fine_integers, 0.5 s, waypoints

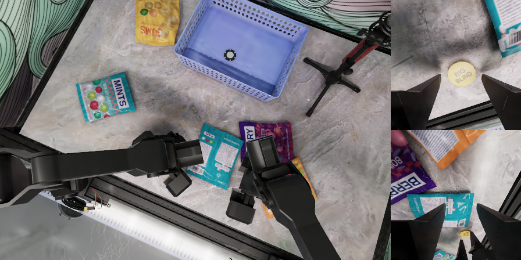R 184 -108 75, -4 24 -97, -100 -5 3, 48. L 142 99 24, -3 2 -100, -44 -90 -1, 66. Camera 148 -1 761, 17 8 -98, 40 -92 0
18417,-10820,7500,-21510,20589,2926,4804,14163,9863,2364,-30442,7049,465,6593

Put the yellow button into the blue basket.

18385,-10811,7499,-21533,20598,2936,4904,14151,9819,1219,-30443,6955,502,2634
